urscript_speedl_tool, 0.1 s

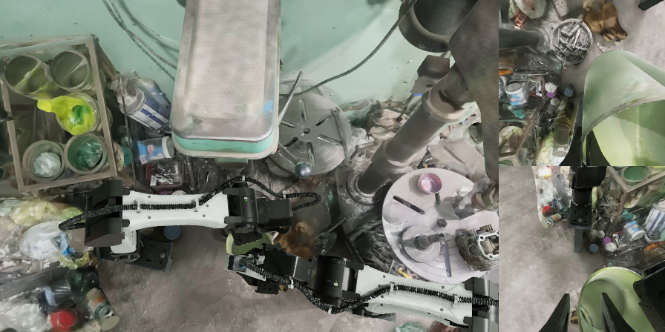R -16 881 82, -74 65 17, 15 -9 98, 31. L -15 931 184, -1 100 10, 28 10 -95, 4. Camera 1041, 0 94 34, 100 0 0

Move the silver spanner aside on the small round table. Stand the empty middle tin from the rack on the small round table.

speedl(in_tool([-0.063, -0.005, 0.068, 0.02, -0.33, -0.02]), a=5) # right
rq_move(173) # right
speedl(in_tool([0.000, 0.000, 0.000, 0.00, 0.00, 0.00]), a=5) # left
rq_move(255) # left
